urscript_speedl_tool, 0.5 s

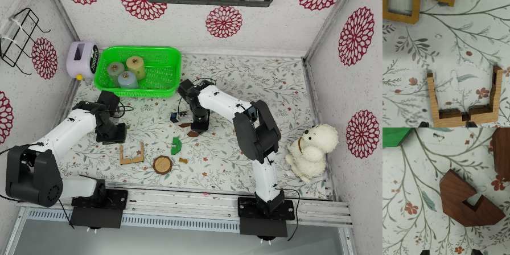R 37 851 454, 2 100 -2, 9 2 100, 34. L -278 831 391, 8 99 7, 100 -8 5, 32. Camera 912, 0 88 48, 100 0 0

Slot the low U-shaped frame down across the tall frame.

speedl(in_tool([-0.095, 0.076, 0.000, 0.01, -0.01, -0.20]), a=5) # right
rq_move(165) # right
speedl(in_tool([-0.023, -0.004, 0.005, 0.03, -0.04, -0.08]), a=5) # left
rq_move(166) # left
